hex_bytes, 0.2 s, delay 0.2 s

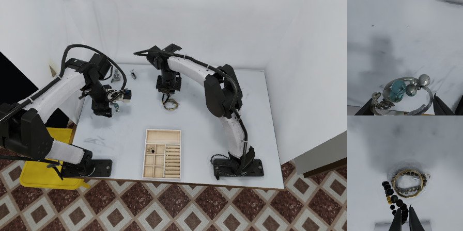R -20 782 511, 0 100 1, 99 1 -10, 8. L -263 740 416, 10 99 0, 12 -1 -99, 68. Camera 872, 0 89 46, 100 0 0

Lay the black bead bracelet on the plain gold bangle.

80280180B800800800F7E800800800800800800517
